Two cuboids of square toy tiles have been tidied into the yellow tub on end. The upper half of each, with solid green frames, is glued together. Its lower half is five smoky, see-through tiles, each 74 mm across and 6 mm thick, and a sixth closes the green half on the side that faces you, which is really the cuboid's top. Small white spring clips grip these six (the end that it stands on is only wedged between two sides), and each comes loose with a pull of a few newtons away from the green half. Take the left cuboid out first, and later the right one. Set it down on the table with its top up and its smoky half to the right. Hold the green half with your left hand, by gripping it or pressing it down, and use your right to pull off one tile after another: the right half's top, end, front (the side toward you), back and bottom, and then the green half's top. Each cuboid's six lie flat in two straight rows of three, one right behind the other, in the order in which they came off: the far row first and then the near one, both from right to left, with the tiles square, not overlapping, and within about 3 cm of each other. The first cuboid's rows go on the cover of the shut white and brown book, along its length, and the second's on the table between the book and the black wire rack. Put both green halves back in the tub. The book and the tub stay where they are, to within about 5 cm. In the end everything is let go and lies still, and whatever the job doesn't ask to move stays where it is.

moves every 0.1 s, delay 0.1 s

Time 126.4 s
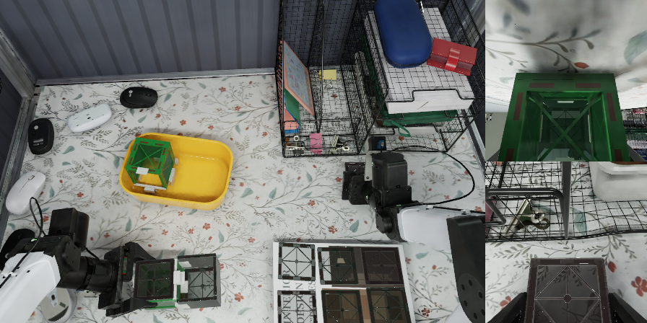C561 R567715361503573568600494501074 L456705295569572508492497600077

L495507499499500505490
R500500499500500500516 L495507499499500505490
R501500499500500500516 L494507499499500505490
R500500499500500500512 L494507499499500505490
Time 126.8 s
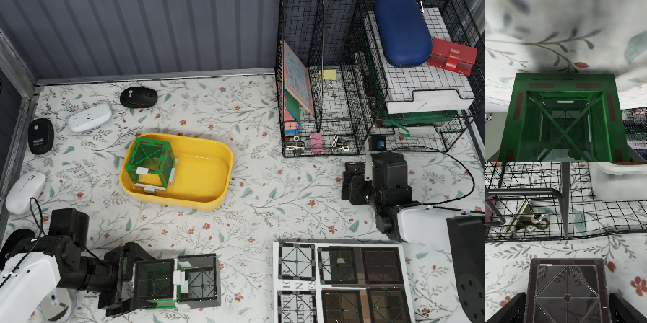C561 R567715361503573568600494501077 L456705295569572508492497600077

L494507499499500505490
L495507499499500505490
L495507499499500505490
R499487502503500501500 L495507499499500505490
R498474505507500501500 L494507499499500505490
R492465501505499501500 L494507499499500505490
R486460496503499501500 L494507499499500505490
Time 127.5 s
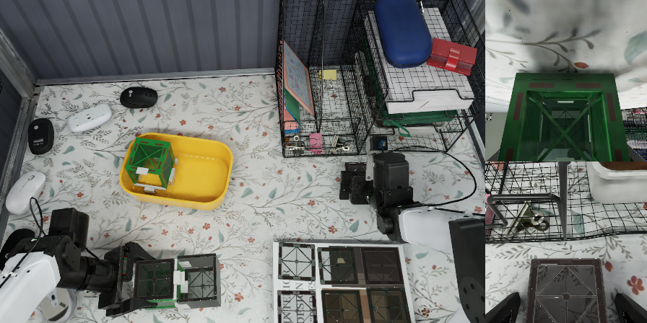C561 R567712361504572569600494501088 L456705295569572508492497600077

R477469487498500500500 L495507499499500505490
R468478481494499500500 L495507499499500505490
R465485476491500500495 L495507499499500505490
R468487474490501499495 L494507499499500505490
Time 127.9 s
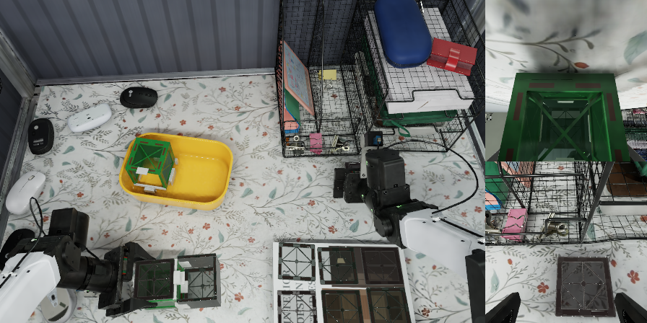C561 R560704357502572569600494503088 L456705295569572508492497600077

R469486474491502499494 L494507499499500505490
R470485474491503499500 L494507499499500505490
R470485473491503499495 L495507499499500505490
R470485473491503499500 L495507499499500505490
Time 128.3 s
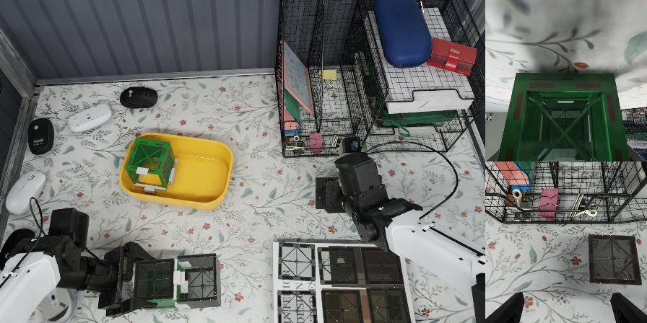C561 R548701349501579562600494506081 L456705295569572508492497600077

R471484472491503498495 L495507499499500505490
R471484471491503498500 L494507499499500505490
R472484471491503498492 L494507499499500505490
R472485471491504498493 L494507499499500505490
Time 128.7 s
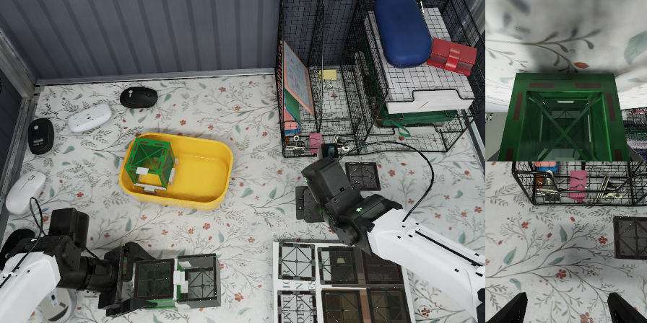C561 R536698340501584554600494507074 L456705295569572508492497600077

R473488470491504497490 L495507499499500505490
R473491470490503496493 L495507499499500505490
R474494469489503496490 L495507499499500505490
R475494469488503495493 L494507499499500505490
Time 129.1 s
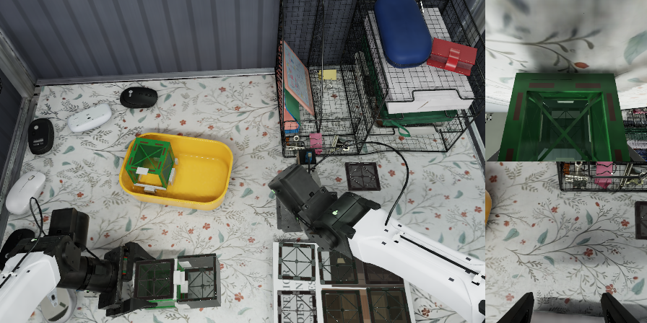C561 R525693332501588548600495508061 L456705295569572508492497600077

R475493469489503495491 L494507499499500505490
R474493469489503495494 L494507499499500505490
R475493468489503495493 L495507499499500505490
R475493467489502495500 L495507499499500505490
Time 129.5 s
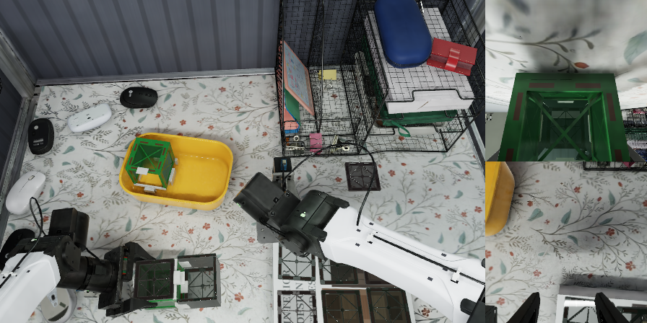C561 R514690324502592540599494508050 L456705295569572508492497600077

R475493467488502495495 L495507499499500505490
R474493466488502495500 L494507499499500505490
R474494465488501495495 L494507499499500505490
R475494464488501495500 L494507499499500505490
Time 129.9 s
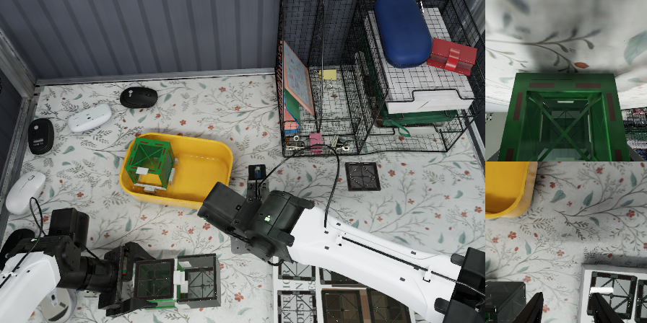C561 R503687316503594533599494509044 L456705295569572508492497600077

R476494463487501494494 L495507499499500505490
R476494464487501494500 L495507499499500505490
R477495464487501494500 L495507499499500505490
R481498465488501493500 L494507499499500505490
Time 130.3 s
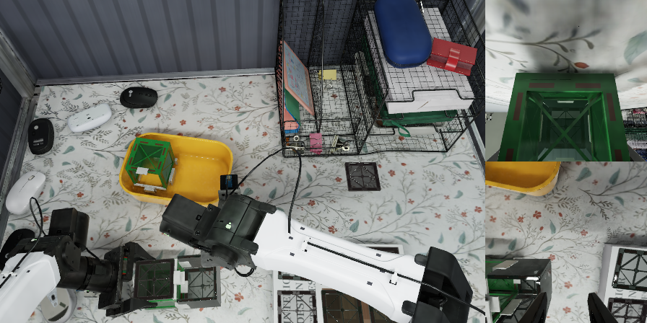C561 R491684308502597524599495510038 L456705295569572508492497600077

R489499471490501493500 L494507499499500505490
R496508476492501493500 L494507499499500505490
R500514481493501493500 L495507499499500505490
R500517484494500494500 L495507499499500505490
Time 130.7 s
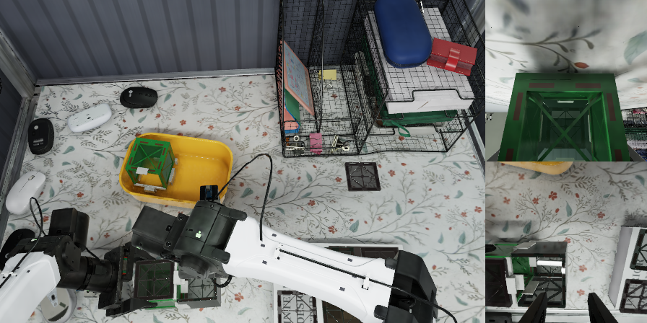C561 R485683301503598517599495510038 L456705295569572508492497600077

R498518485495500495500 L494507499499500505490
R499514487496499496500 L494507499499500505490
R500513490497499496500 L494507499499500505490
R501515492498499496500 L495507499499500505490
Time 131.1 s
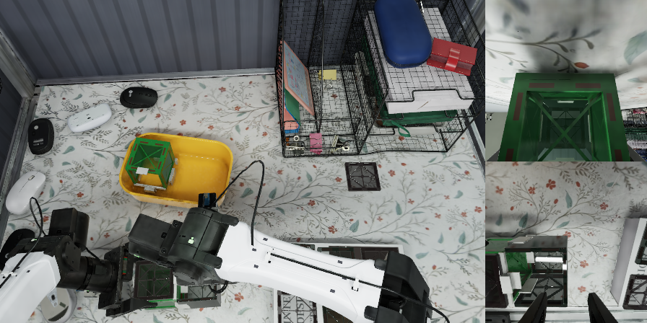C561 R484687299505599514599493510038 L456705295569572508492497600077

R501516492498499496500 L495507499499500505490
R502517492498499496500 L495507499499500505490
R501516492498499496500 L494507499499500505490
R500514493498499497500 L494507499499500505490
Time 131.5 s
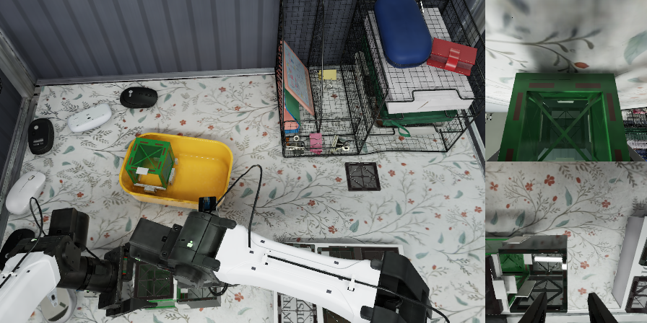C561 R484689298506599514599492510038 L456705295569572508492497600077

R500510493498499497500 L494507499499500505490
R501508493498499497500 L495507499499500505490
R502507493498499496500 L495507499499500505490
R503507493498499496500 L495507499499500505490
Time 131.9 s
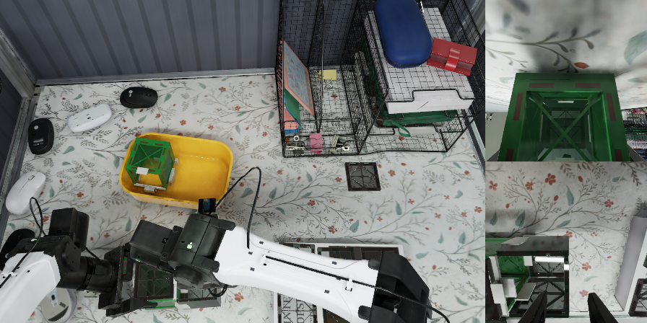C561 R484691298505599514599493509038 L456705295569572508492497600077

R503507493498499496500 L494507499499500505490
R502506494498499496500 L494507499499500505490
R502505496499500497500 L494507499499500505490
R503502498 L495507499499500505490
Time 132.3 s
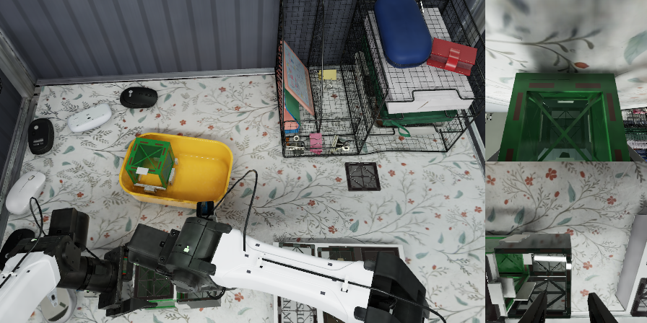C561 R483692297507599513599492510038 L456705295569572508492497600077

R502498499 L495507499499500505490
R501497500 L495507499499500505490
R501497500 L494507499499500505490
R500497500 L494507499499500505490
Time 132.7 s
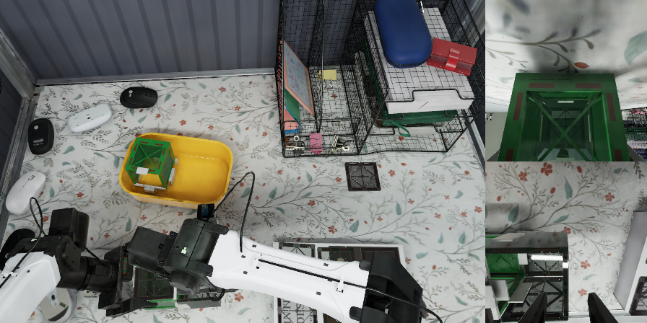C561 R484693296509599512599490510038 L456705295569572508492497600077

R499497501 L494507499499500505490
R499497501 L495507499499500505490
R499497501 L495507499499500505490
R499497501 L494507499499500505490
R499497501 L494507499499500505490
R499498501 L494507499499500505490
R499498501 L495507499499500505490
L495507499499500505490
L494507499499500505490
L494507499499500505490
L494507499499500505490
R496506501501500502500 L495507499499500505490
R493514501501500503500 L495507499499500505490
R496521500500500502500 L494507499499500505490
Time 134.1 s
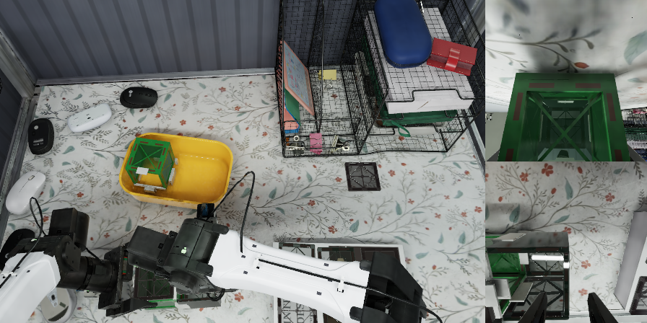C561 R483693296508599513599491510038 L456705295569572508492497600077

R501526497500499499500 L494507499499500505490
R501519497500500499462 L494507499499500505490
R500511498500500500462 L495507499499500505490
R499506500500500501484 L495507499499500505490
